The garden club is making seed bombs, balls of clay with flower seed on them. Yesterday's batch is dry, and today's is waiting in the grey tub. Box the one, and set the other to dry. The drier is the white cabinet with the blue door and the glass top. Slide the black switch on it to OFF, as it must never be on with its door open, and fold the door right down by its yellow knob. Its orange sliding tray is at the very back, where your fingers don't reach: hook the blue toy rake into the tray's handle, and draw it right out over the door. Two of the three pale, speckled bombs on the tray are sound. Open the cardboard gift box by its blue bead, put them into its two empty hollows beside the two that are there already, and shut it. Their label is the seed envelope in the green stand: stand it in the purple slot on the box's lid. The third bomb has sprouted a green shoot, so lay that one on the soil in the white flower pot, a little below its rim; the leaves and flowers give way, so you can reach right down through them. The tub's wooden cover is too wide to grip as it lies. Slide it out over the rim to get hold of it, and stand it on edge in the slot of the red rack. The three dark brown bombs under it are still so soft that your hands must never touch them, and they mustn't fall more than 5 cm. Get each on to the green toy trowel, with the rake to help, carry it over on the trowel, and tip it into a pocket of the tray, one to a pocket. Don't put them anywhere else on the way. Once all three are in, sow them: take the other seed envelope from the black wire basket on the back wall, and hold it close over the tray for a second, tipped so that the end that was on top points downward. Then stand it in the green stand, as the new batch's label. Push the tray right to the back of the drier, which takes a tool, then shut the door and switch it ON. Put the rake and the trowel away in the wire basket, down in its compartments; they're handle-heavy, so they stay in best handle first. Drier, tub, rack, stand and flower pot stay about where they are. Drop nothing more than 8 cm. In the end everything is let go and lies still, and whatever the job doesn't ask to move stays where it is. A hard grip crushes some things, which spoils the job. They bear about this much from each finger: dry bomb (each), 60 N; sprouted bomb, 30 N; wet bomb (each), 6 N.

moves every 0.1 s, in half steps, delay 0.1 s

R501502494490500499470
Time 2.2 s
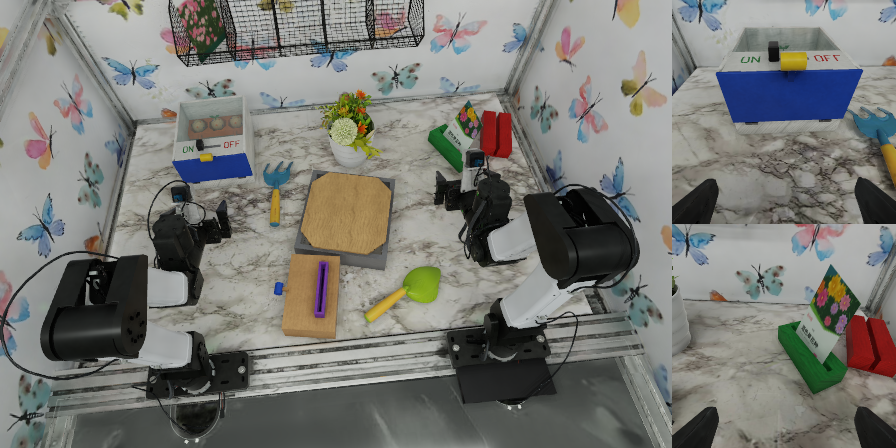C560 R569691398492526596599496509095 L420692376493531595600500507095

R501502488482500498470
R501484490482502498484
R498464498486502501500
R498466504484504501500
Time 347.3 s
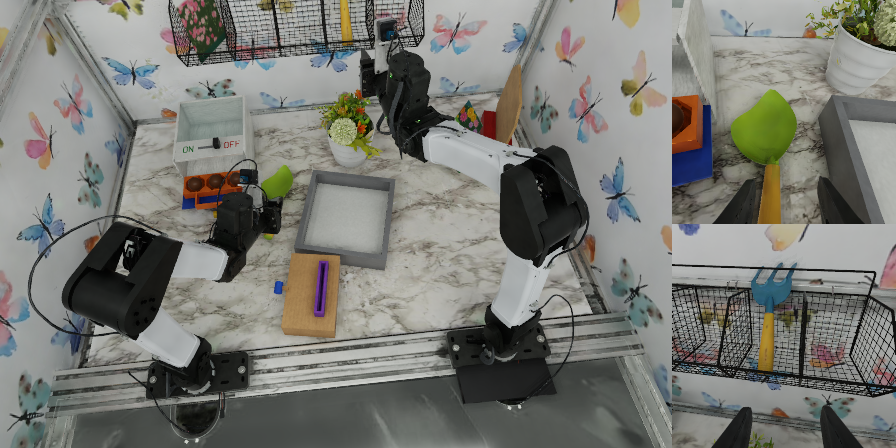C560 R520634433479504598598496521049 L459697383523545586597485482044

R574590437432472480500
R575584429431472482500
R577576427433472482500
R575562425437472484500
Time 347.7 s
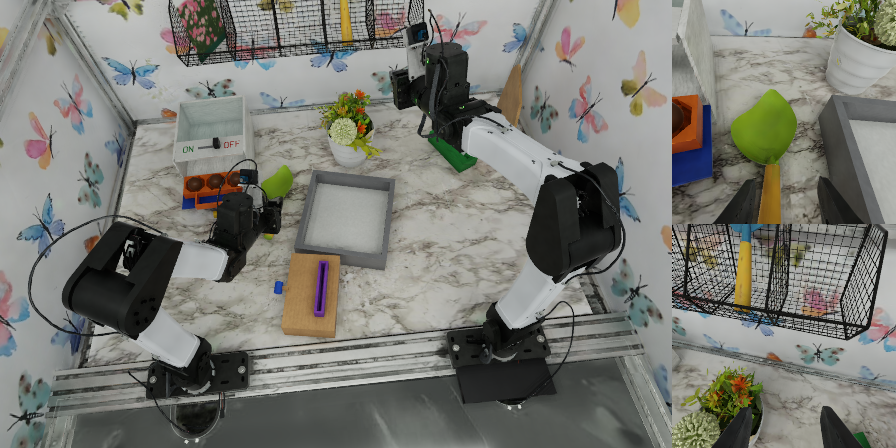C560 R534645427472535589595496531049 L459697383523545586597485482044

R575546425443472485500
R574536422445472485500
R574532421447470485500
R572534420447470485500
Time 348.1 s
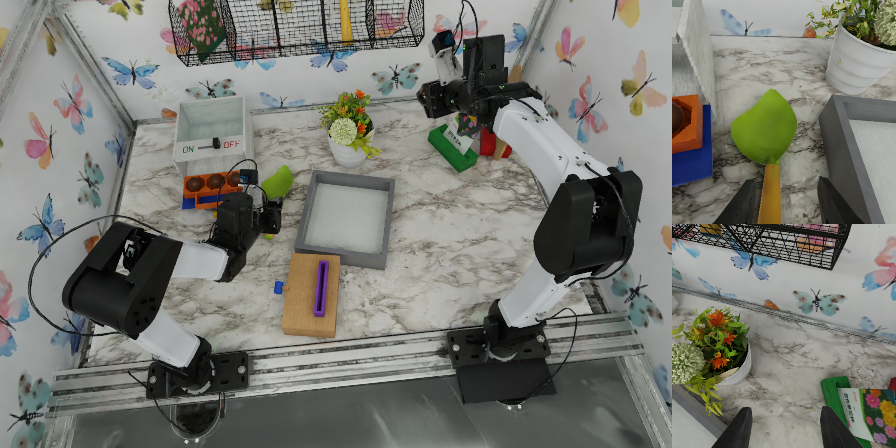C560 R549652421469560574592500539049 L459697383523545586597485482044

R574548437445470485500
R579566449443470485500
R584580486451474487500
R587584512461478490500
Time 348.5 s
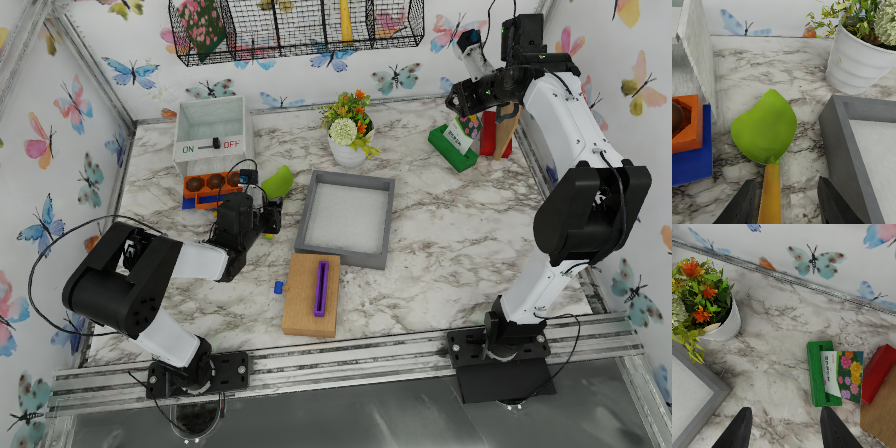C560 R564656418469576557589502546049 L459697383523545586597485482044

R578582543476486496500
R568580565486492501500
R534550539492492501500
R509520513496492502500
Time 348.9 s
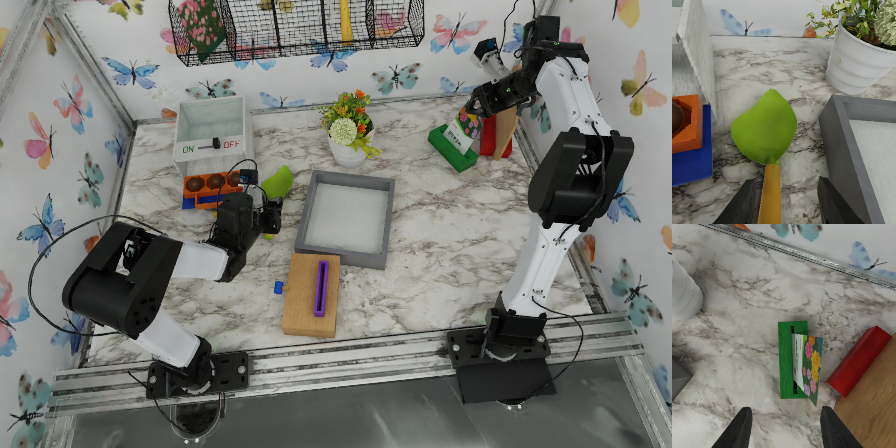C560 R580670429470583547588505546049 L459697383523545586597485482044

R491496489498492502500
R487486487500492504500
R487486487500492504500
R487486487500492502500
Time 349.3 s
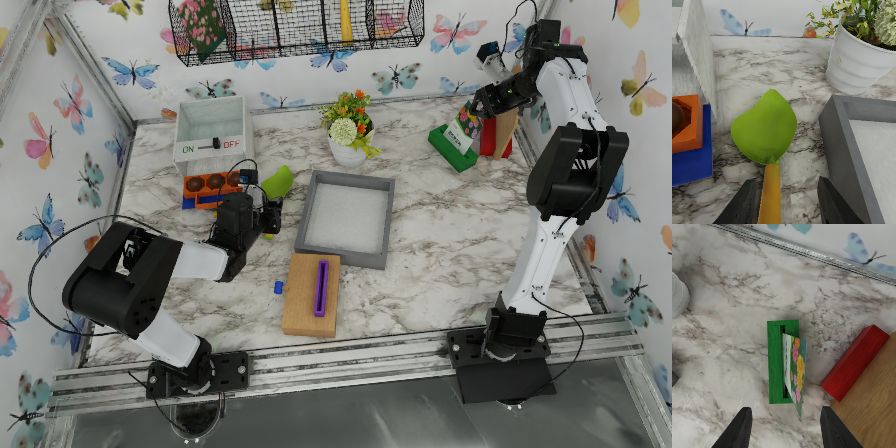C560 R582673431470584546588506546049 L459697383523545586597485482044

R489486487500492502500
R489486487500494502500
R489486487500494502500
R489486487500494502500
R489486487500494502500
R489486487500494502500
R489486487500494502500
R489486487500494502500
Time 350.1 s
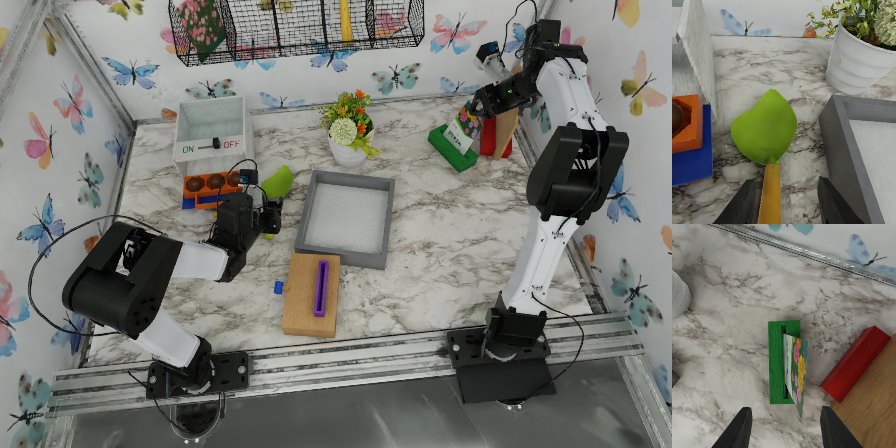C560 R581673430470584546588506547049 L459697383523545586597485482044

R491486487
R493486489
R495486491
R495486493
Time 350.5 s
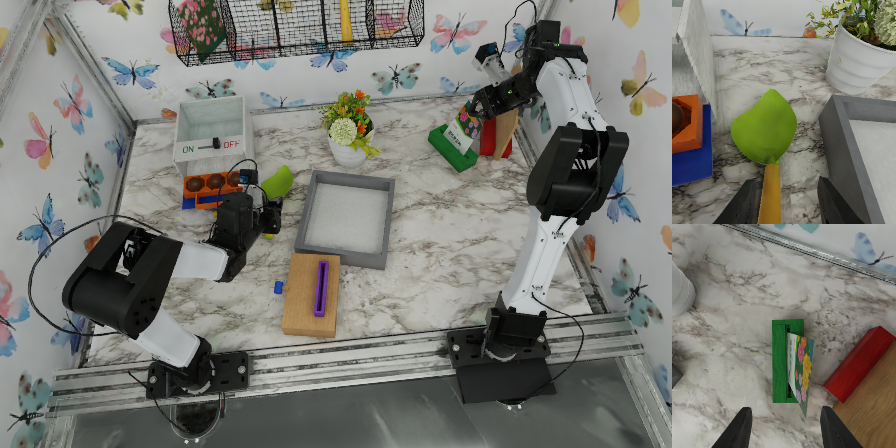C560 R581673430469584545587507549049 L459697383523545586597485482044

R497486494
R497486494
R497488494
R496488496
R496488496
R496490496
R496490496
R495502514
R491516531
R488530545504498500500
R487554549
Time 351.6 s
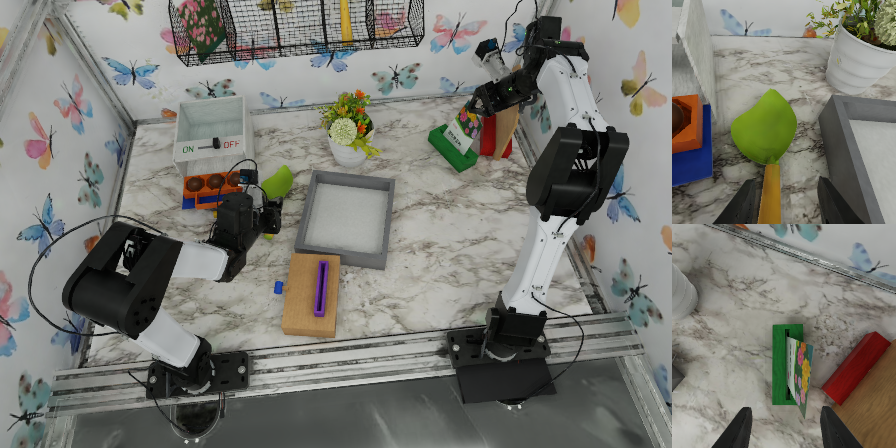C560 R580671431468582547587505550049 L459697383523545586597485482044

R488572543
R490566537
R493544529
R493534528
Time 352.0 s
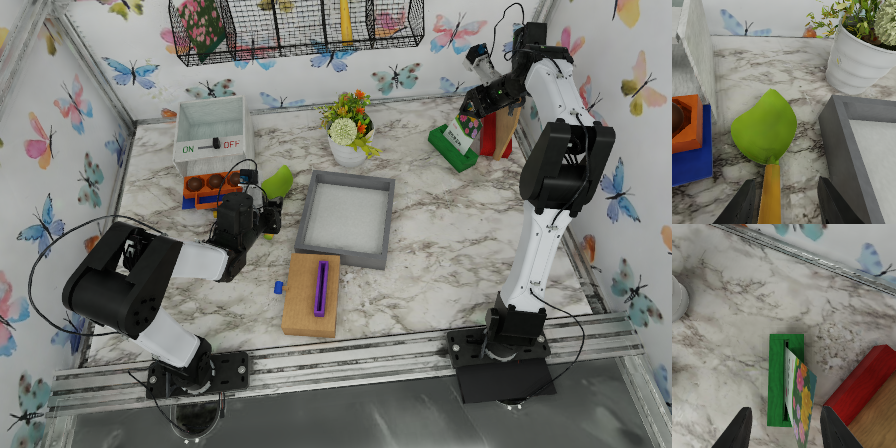C560 R578678436467583545586506551049 L459697383523545586597485482044

R494534526
R494540526
R496538520
R499540516496504500500
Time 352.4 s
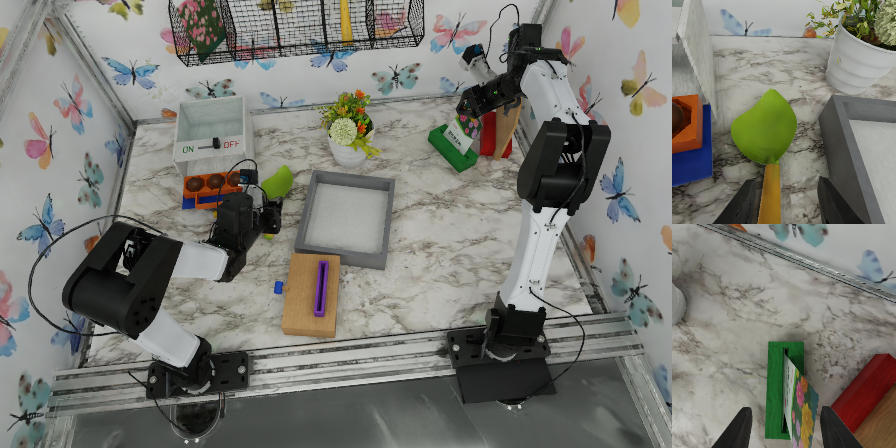C560 R576680438467582546585505552049 L459697383523545586597485482044

R499538514494504499500
R497542514494504499500
R495548514492504499500
R497546512492504499500
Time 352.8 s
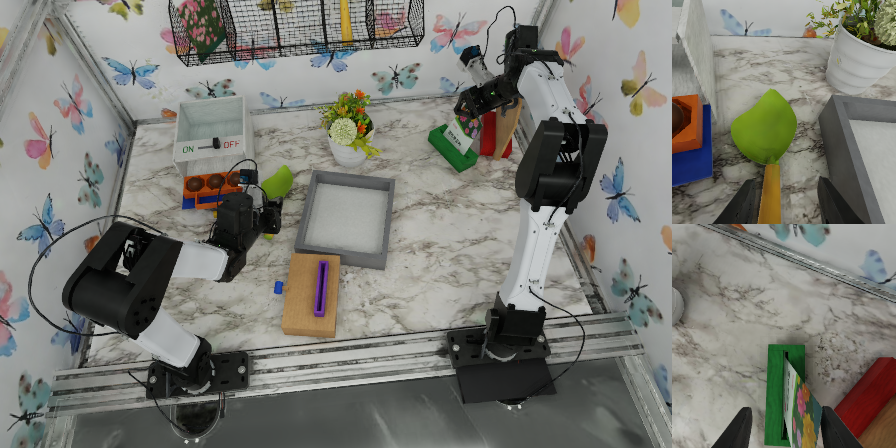C560 R576681439467582546585505552049 L459697383523545586597485482044

R501538510494504499500
R505532511496504500500
R505526509496506500500
R505526509496506500500
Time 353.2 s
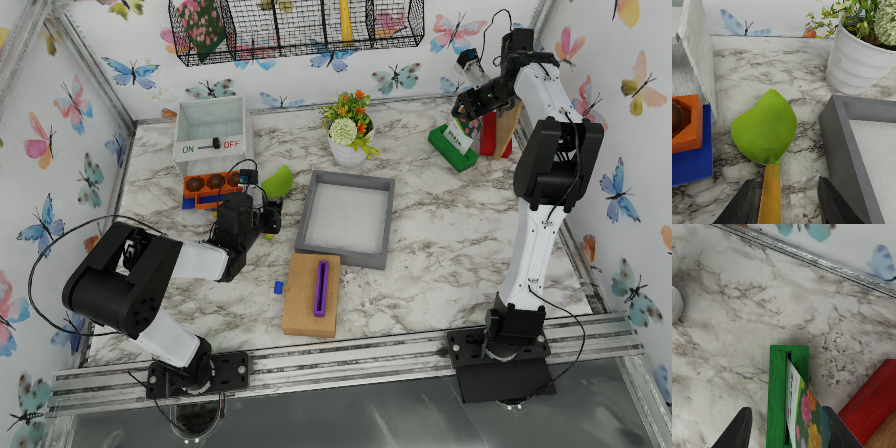C560 R575683439466583545585506552049 L459697383523545586597485482044

R505528509496504500500
R505528509496504500500
R505528507496504500500
R505528507496504500500
R505528507496504500500
R505528507496504500500
R503528506494504499500
R504528504494504499500
R504526502494504499500
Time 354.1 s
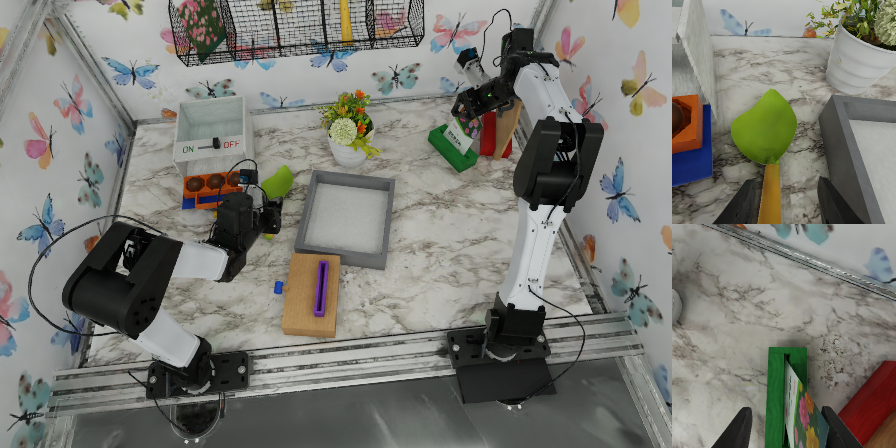C560 R575683440466582546585506552049 L459697383523545586597485482044

R506522503496504500500
R504522502496504500500
R504522502496504500500
R504522502496504500500
R504522500494504499500
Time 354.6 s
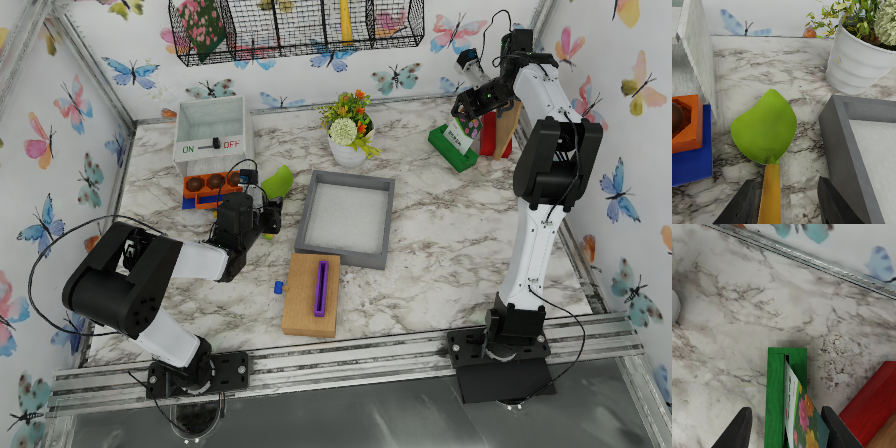C560 R575684440466582546585506552049 L459697383523545586597485482044

R504522500494504499500
R504522500494504499500
R504522500494504499500
R504522500494504499500
R504522500494504499500
R504520500
R504516500
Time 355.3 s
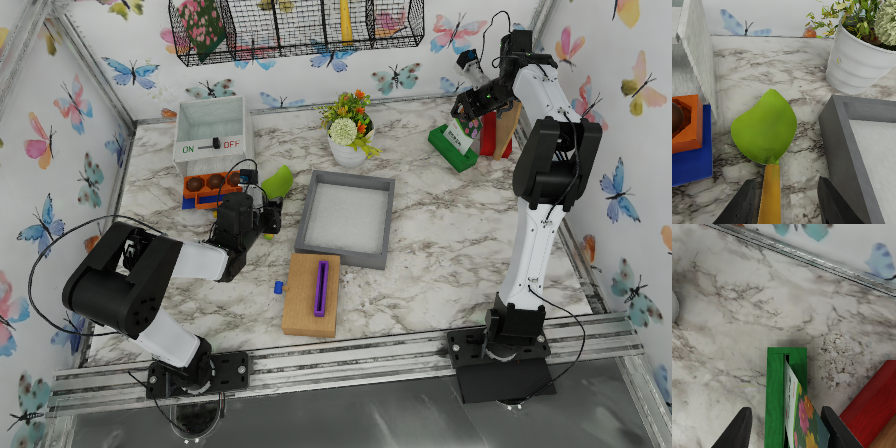C560 R575685440467583545586507551049 L459697383523545586597485482044

R502508500
hold
hold
hold
R500500500500500498460
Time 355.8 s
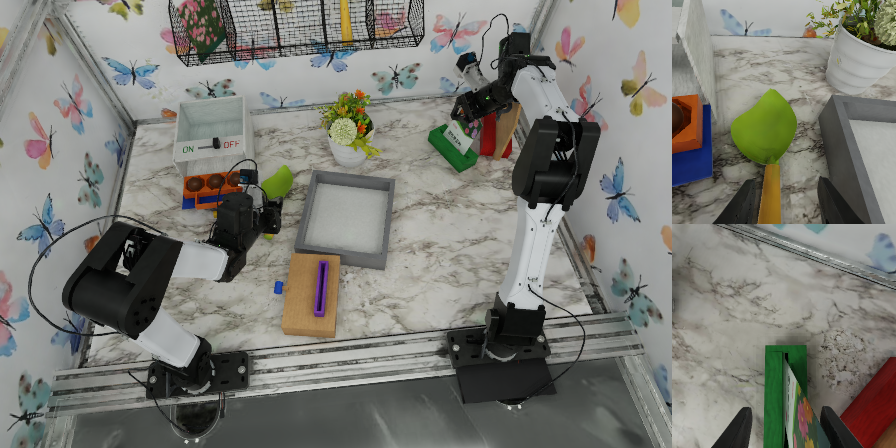C560 R575687440467584544586507550049 L459697383523545586597485482044

R500500500500500498460
R500498500500498500470
R498498500500498500490
hold
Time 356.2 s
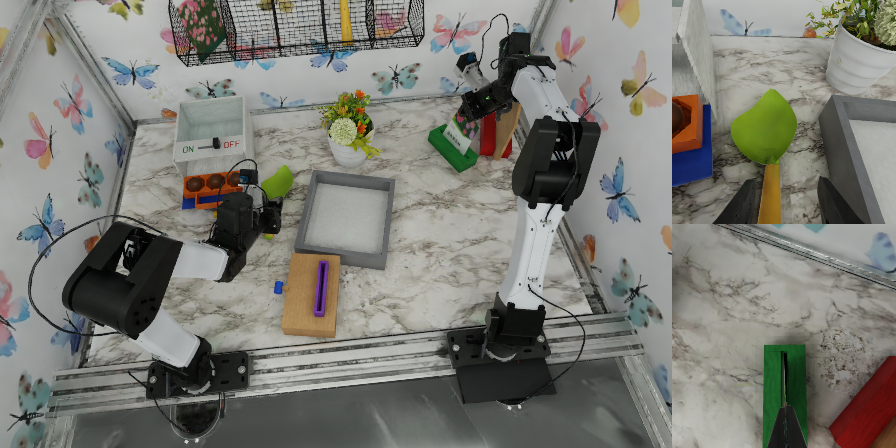C560 R576687441468584544586507550000 L459697383523545586597485482044

hold
hold
hold
hold
hold
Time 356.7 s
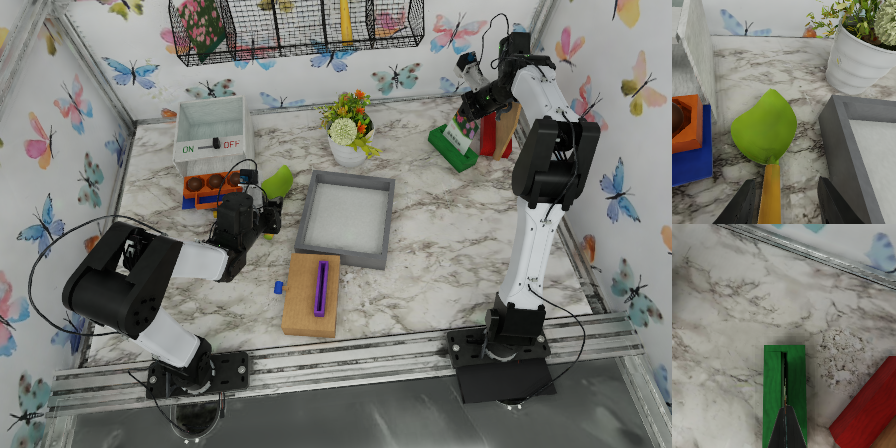C560 R576687441468584544586507550000 L459697383523545586597485482044

hold
hold
hold
R499486490496500502500
R500470482490500501500
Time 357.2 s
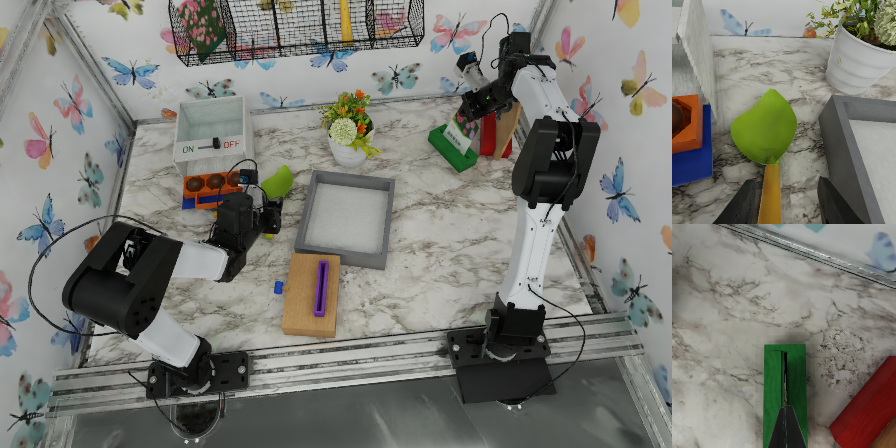C560 R576686440468584544586507550000 L459697383523545586597485482044

R499452484492500501500
R501446488494500501500
R497448488496500502500
R495452489498502500500
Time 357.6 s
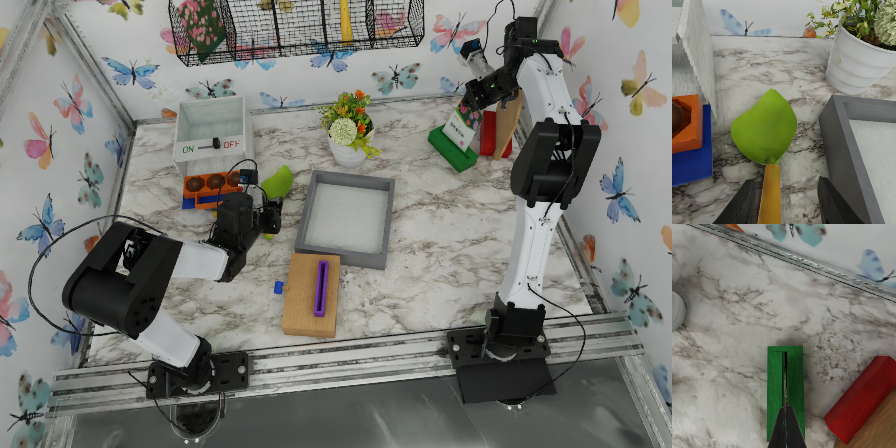C560 R576677441468584544586507550000 L459697383523545586597485482044

R480462478500502500500
R469468469502504500500
R460468454
R458444450508510501500
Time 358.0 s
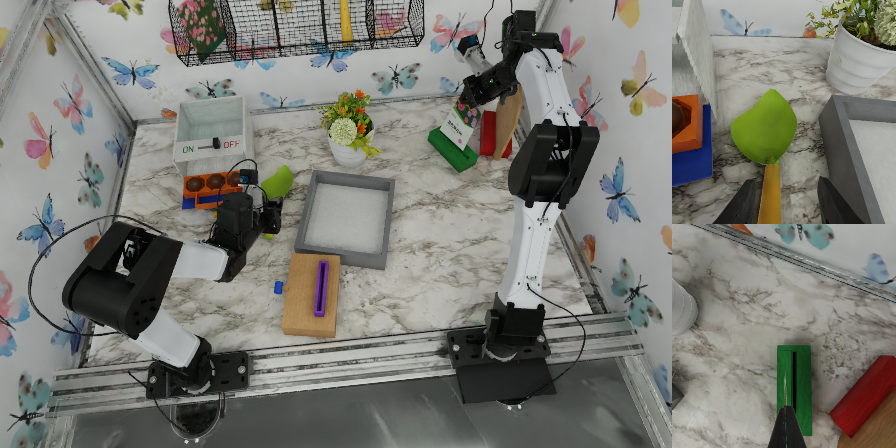C560 R572676438467585541586509551000 L459697383523545586597485482044

R459424448514516499500
R459422444514522499500
R470438455512522501500
R472450453510524501500
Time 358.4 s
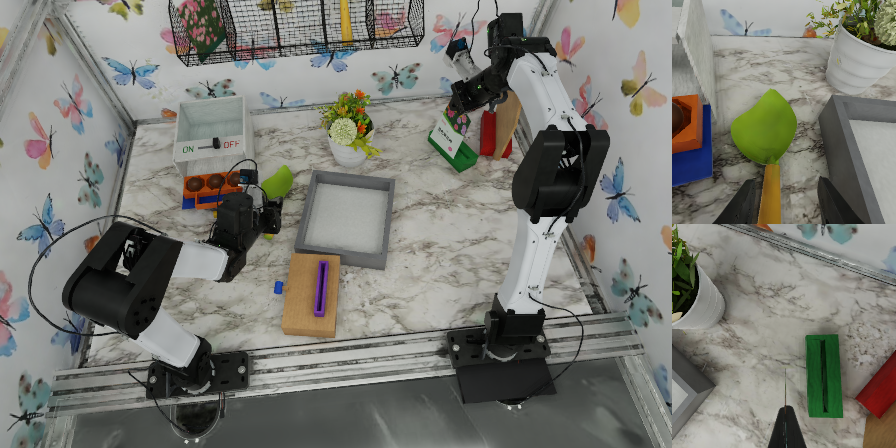C560 R563669428469585543587508548000 L459697383523545586597485482044

R475462447508526501500
R468466435506530501500
R476462454508524501500
R478456454510526501500
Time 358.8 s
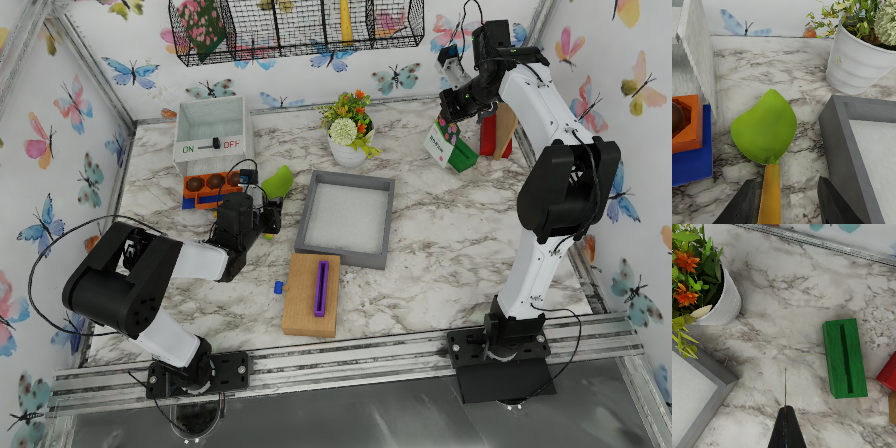C560 R556667418472585544591508541000 L459697383523545586597485482044

R478460452508526501500
R474470433504528500500
R477468446506524501500
R479468444506526501500
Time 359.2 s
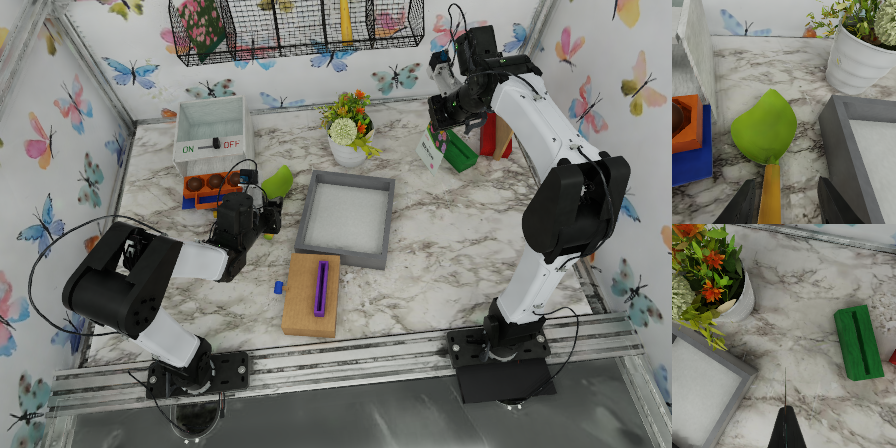C560 R550663409476585546593508535000 L459697383523545586597485482044

R481470440506528501500
R476474430504530500500
R483476442504524500500
R487476443506528501500
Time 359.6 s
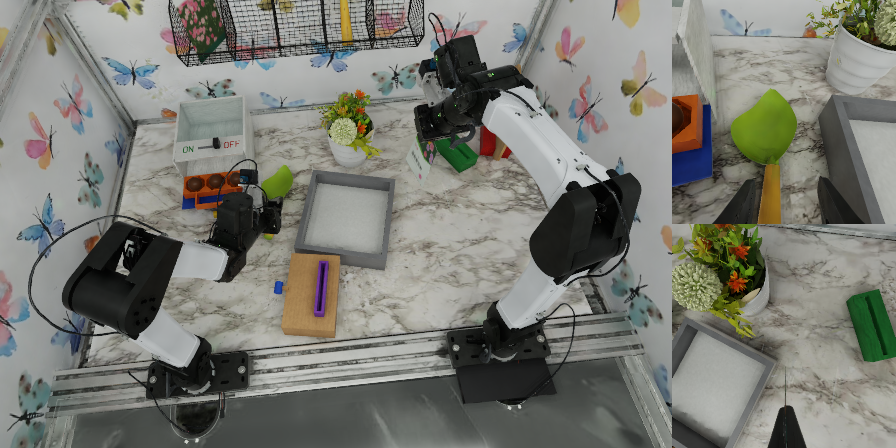C560 R542660399479585548596508529000 L459697383523545586597485482044

R488480439504530500500
R483482426504532500500
R487482443504526500500
R493482443506528501500
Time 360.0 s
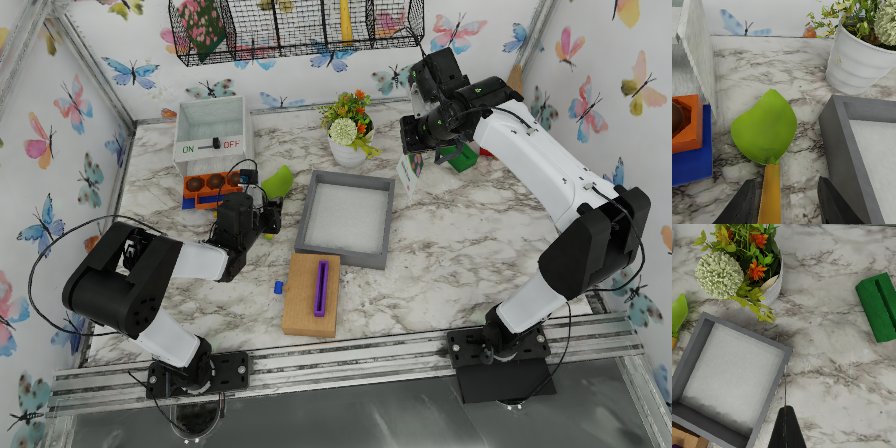C560 R535657390482585550597508522000 L459697383523545586597485482044

R491486441506530501500
R486486430506532501500
R493486445506526501500
R497486447506528501500
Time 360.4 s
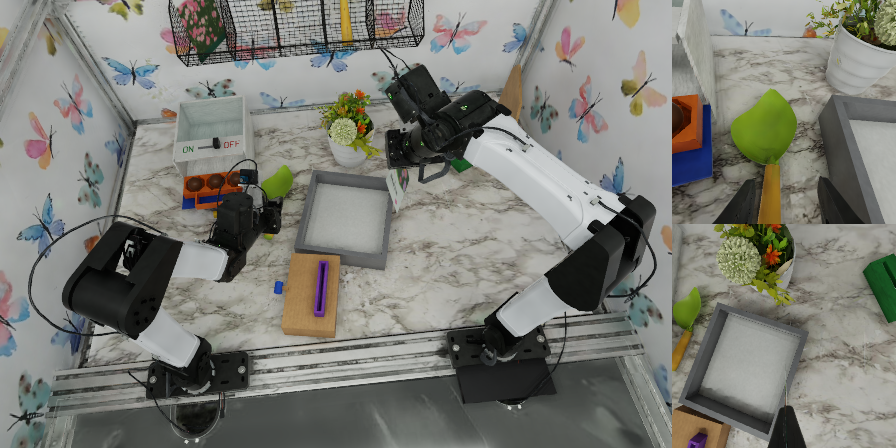C560 R528656379484585551598508516000 L459697383523545586597485482044

R495490443506530501500
R486488432508530503500
R497486449510524503500
R502484454510528505500
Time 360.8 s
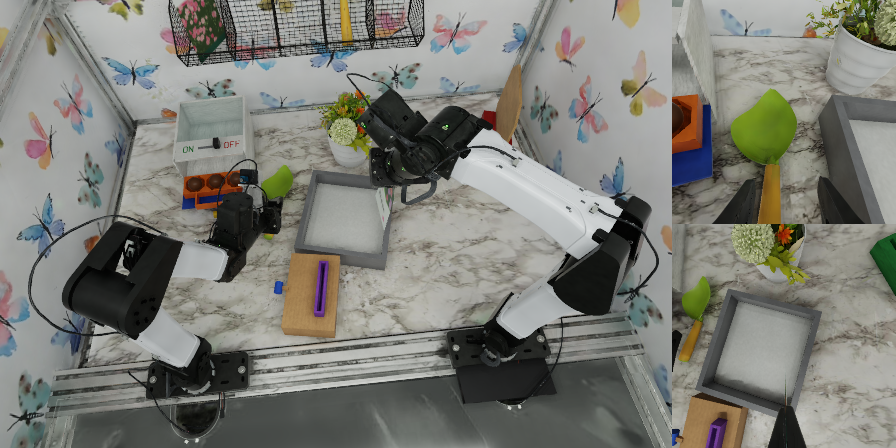C560 R521656369487585551599508511000 L459697383523545586597485482044

R499484450510530505500
R488486437510528505500
R494484455510524505500
R495486463510526503500
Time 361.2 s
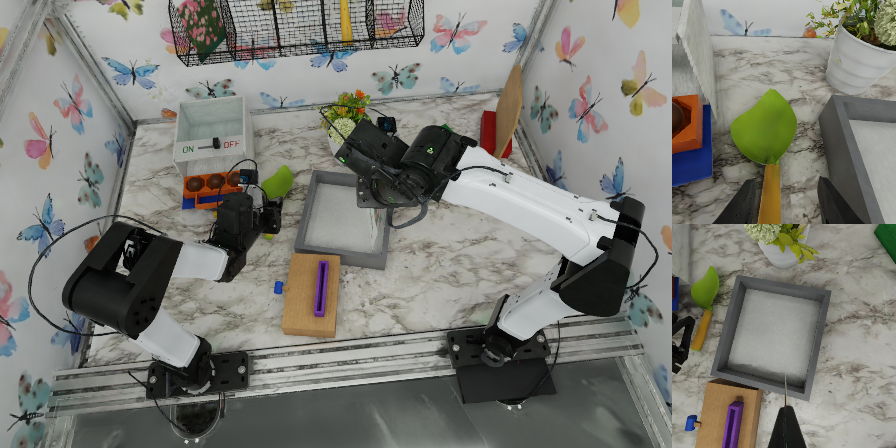C560 R516656358489585552599510505000 L459697383523545586597485482044

R492490461510528503500
R481494446510526501500
R478496438510524503500
R481494442510528503500
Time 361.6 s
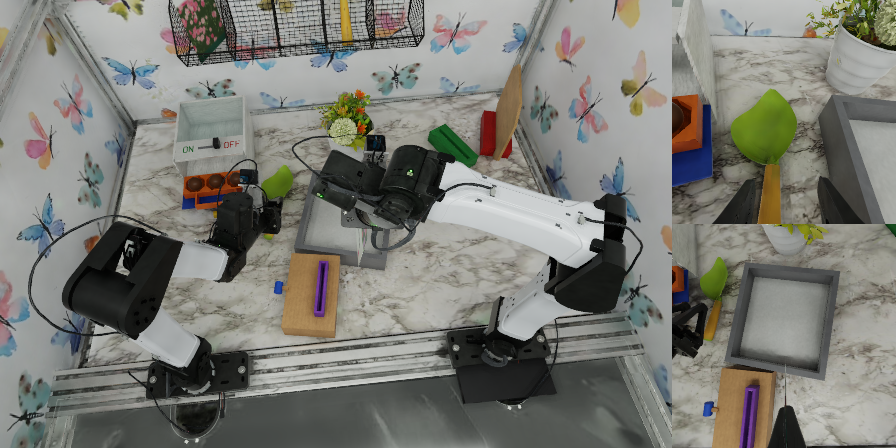C560 R510656348490584553599511500000 L459697383523545586597485482044

R481492444510528503500
R475494447510524499500
R476496456510520497500
R483498466510516497500
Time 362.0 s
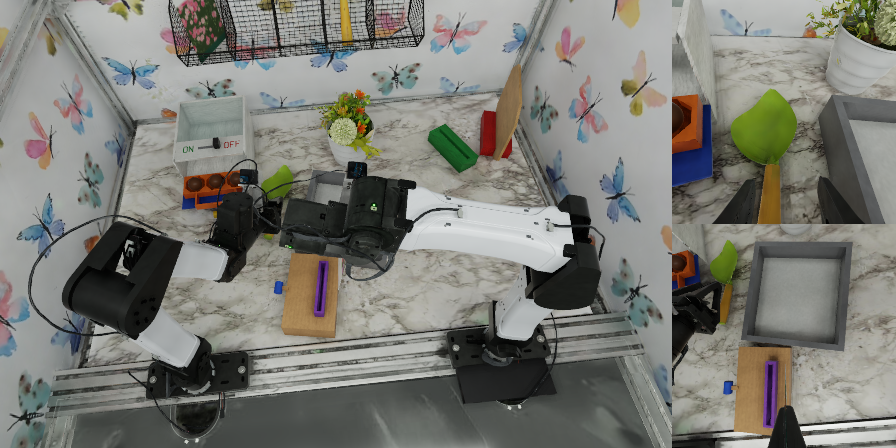C560 R501657336492585553599513494000 L459697383523545586597485482044

R492496479510514497500
R494494495513512495500
R491494505513508495500
R493498511513506495500
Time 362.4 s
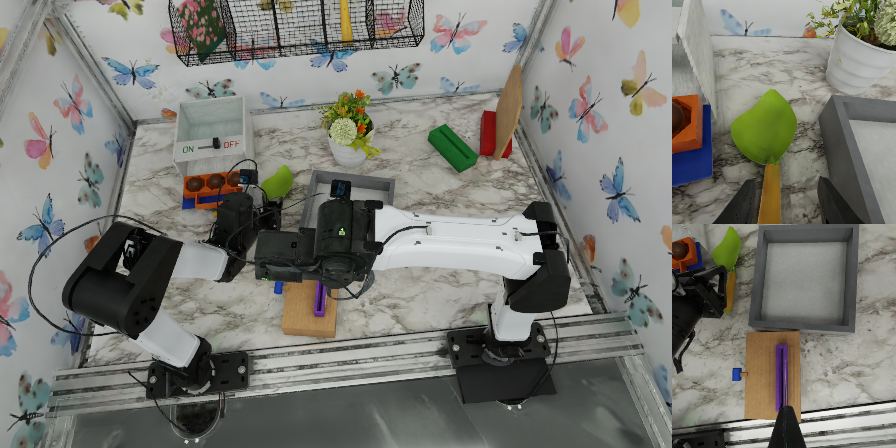C560 R495658330494585553599512491000 L459697383523545586597485482044

R497498514511504495500
R499494514511502495500
R499492514511502495500
R499494512511500495500
